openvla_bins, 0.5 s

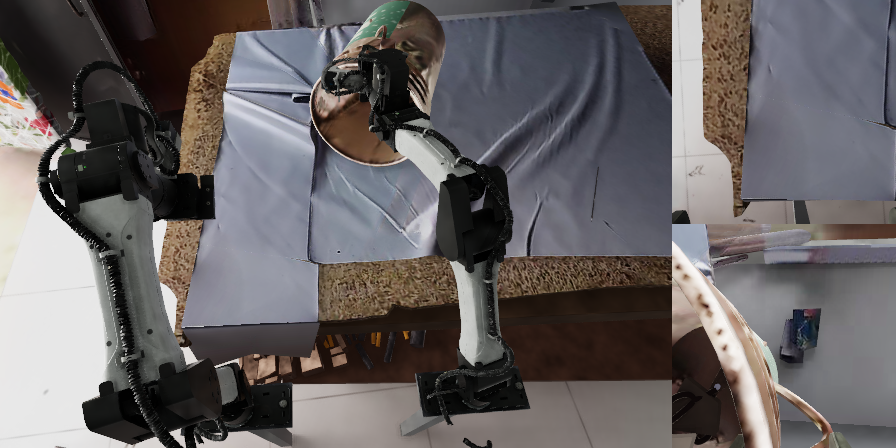R 67 -368 879, -19 -78 59, 0 -60 -80, 38. L -255 -32 657, -2 7 100, 100 -6 3, 94. Camera 853, 0 -53 -85

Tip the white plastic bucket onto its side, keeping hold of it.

116 125 130 118 137 110 102 128 128 128 128 128 128 255
